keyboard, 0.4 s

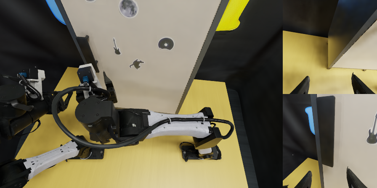R -149 349 291, -25 0 97, 97 -2 25, 54. L -293 430 289, 26 48 84, 95 -26 -15, 65. Camera 834, -1 84 55, 100 2 0

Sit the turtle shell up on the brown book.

R> f1 x1
